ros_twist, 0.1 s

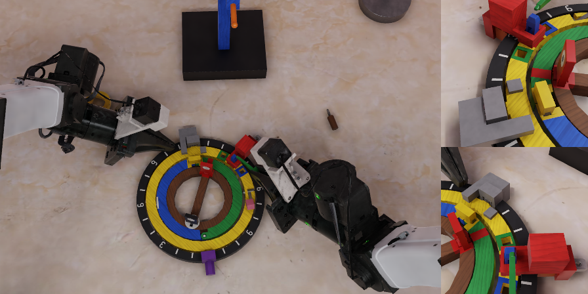R 276 -66 56, 60 63 -49, 73 -68 2, 10. L 338 91 29, -8 -87 -49, -100 10 0, 0. Camera -6 -1 845, 39 0 -92, 0 -100 0

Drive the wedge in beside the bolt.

right_twist: {linear: {x: -0.005, y: -0.004, z: -0.015}, angular: {x: 0.00, y: 0.00, z: 0.00}}
right_gripper: {position: 0.000}
left_twist: {linear: {x: 0.000, y: 0.000, z: 0.000}, angular: {x: 0.00, y: 0.00, z: 0.00}}
left_gripper: {position: 0.000}
